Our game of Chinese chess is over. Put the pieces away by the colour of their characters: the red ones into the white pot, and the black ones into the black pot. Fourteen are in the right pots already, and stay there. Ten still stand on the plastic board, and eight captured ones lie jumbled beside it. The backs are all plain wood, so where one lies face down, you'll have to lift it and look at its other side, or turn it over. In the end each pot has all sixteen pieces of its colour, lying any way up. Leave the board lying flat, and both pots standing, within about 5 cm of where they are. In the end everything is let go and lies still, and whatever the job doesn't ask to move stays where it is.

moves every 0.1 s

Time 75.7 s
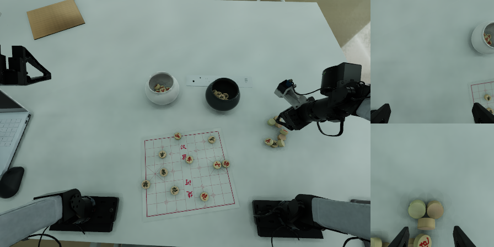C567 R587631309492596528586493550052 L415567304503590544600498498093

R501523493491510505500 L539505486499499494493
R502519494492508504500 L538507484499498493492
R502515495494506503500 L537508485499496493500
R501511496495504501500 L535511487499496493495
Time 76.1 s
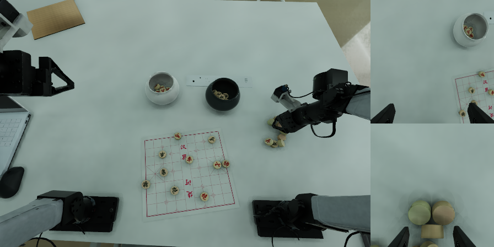C567 R587638306490598519589500546052 L429570299510590542599491495084

R500508498497502501500 L536512489500496492500
R500505499 L535513490500495492494
R500504499 L534513491500495491500
L534514492500495491494
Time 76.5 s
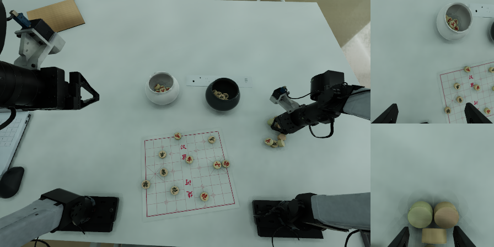C567 R587639306489598517589502545052 L442576295518590539598483494077

L533515492500495491500
R501500500499502500484 L534516492501496490495
R501500500499502500484 L534516493501496490500
R501500500499501500470 L534516494501496490494
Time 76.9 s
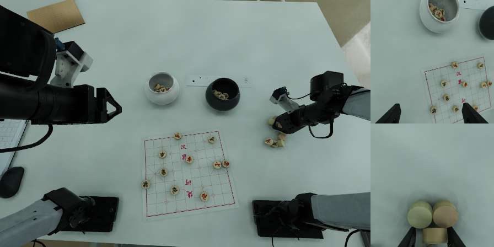C567 R587640305489598517589502545031 L453583291525590536597475494070

R501500501499501500477 L535515496501496489500
R500491501499501500488 L534516496501496489494
R500482501500500500490 L534517496501496489500
R493472500497495500490 L535517496501497488495
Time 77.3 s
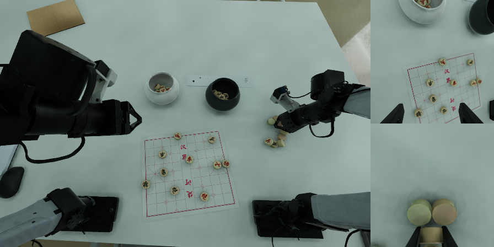C567 R587638306489598516590503544025 L464591287533588534594467494063

R487465498494490501490 L536517496501497488500
R482465496491484502490 L536517496501497488494
R478469492487480503490 L537516496501497488500
R477477486484478503490 L537518497501497488494
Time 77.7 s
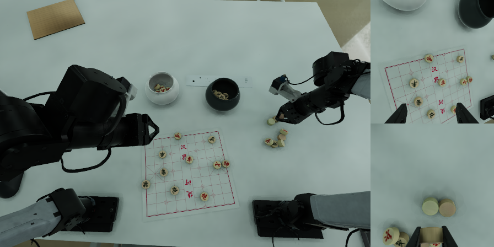C567 R582628308486599509583507555025 L475598284541585532591459494056

R477484482481476504490 L536520498501497488500
R477485480480476504490 L536522498500497488495
R478484480480476505490 L536522499500498488500
R477483481481476505490 L538520499501498488494
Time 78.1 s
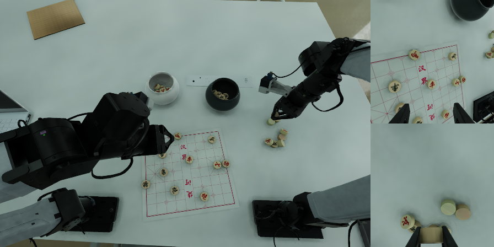C567 R575624307484598489569519570025 L485607281548582530587451495050

R477483480481476505490 L538521498501498488500
R478484480482478504490 L538521497501499488494
R480484480483480504490 L537521498501498488500
R483486480485483504490 L536519499501498489495
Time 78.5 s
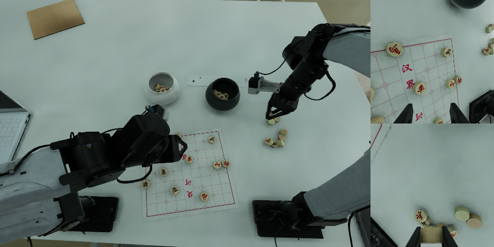C567 R569621306485595473553531579025 L495617278555579528583444495043

R486487482487485503490 L535518499501498489500
R488489483489488503490 L530514500502498490500
R489490485490490502490 L526512500502498491500
R490492487492493502490 L522509501502498492500
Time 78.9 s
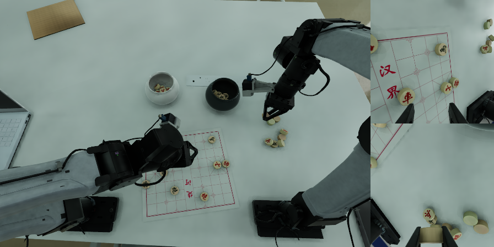C567 R565619304486593465545537581025 L503623276559576527579439495041

R491493489494495502490 L520508501502498493500
R494494490495496501490 L513505502502498495500
R495494491496497501490 L511505501501498496500
R495494491496498501490 L509505501501498497500
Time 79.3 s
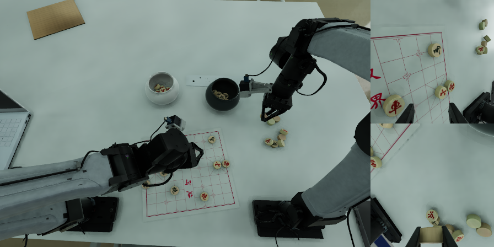C567 R563619303487592463543539581025 L508625276563572528576435496041

R495494492496498501490 L507506500
R496494492496498501490 L505507499
R497494492496498501490 L505507499501499498500
R498494493496499501490 L504506499
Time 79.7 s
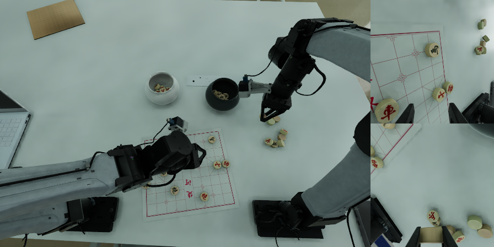C567 R563619302487592463543539581025 L510627276565571528575434496041

R498495493496499501490 L503507499
R498495493497499501490 L504506499
R498496493497499501490 L504507499
R499497495 L503507499
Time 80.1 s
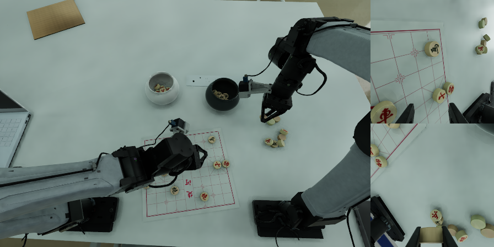C567 R562618301486591460542541581025 L511628275565571528574433496041

R499498497 L502505500
L501503500
L500503500
L500503500
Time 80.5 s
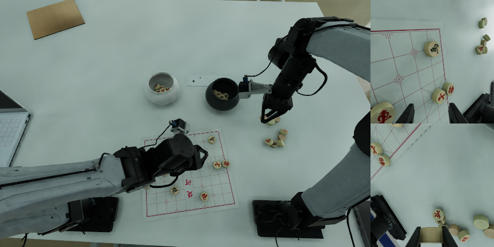C567 R562618300486590459542543580025 L512628275565570528574433496041

L500503500
L499504500
L499503500
L499502500
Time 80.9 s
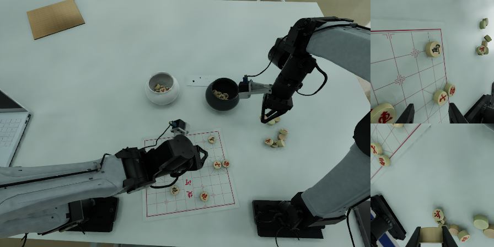C567 R562618301486590459541543580025 L512629275565571529574433496041

hold
hold
hold
R493495509503504499490 L504497498503507504500
R487491517506509498490 L508493497505513507500
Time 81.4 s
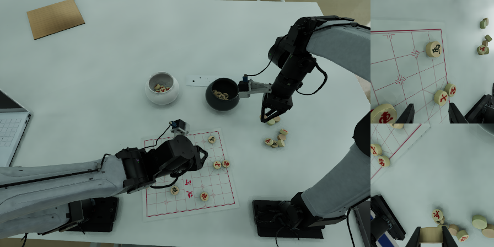C567 R561617302486591461542541581025 L512629275564571529575435494041

R480486525510515497490 L512489496508519510500
R477486527511519497490 L514487495509522511500
R477486528512523496490 L511489493509524512500
R478486530514525496490 L508494491509525514500
